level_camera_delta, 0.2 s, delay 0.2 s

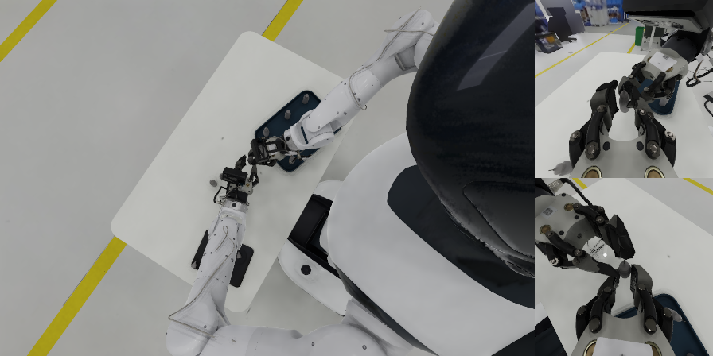R -48 848 219, -81 53 -26, -30 0 95, 20. L -56 815 210, 26 9 96, 97 0 -26, 21. Camera 972, 0 98 18, 100 0 0

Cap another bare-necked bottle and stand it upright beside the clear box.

R500500500500500500480 L496496490500500500499
